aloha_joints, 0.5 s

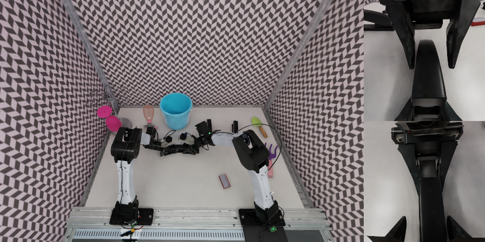R joints 33 127 80 -11 -41 -42, 359 56 32, -2 77 -64, 100 -3 -6, 54. L joints -5 127 66 -14 67 75, 365 112 13, 0 -93 -38, -100 0 1, 31. Camera -120 53 885, 64 2 -77, 1 -100 -2
[-0.093, 2.225, 1.151, -0.249, 1.169, 1.305, 0.34, 0.568, 2.211, 1.403, -0.199, -0.712, -0.732, 0.58]

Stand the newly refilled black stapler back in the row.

[-0.093, 2.225, 1.151, -0.249, 1.169, 1.305, 0.20, 0.488, 2.229, 1.227, 0.201, -0.921, -0.687, 0.58]
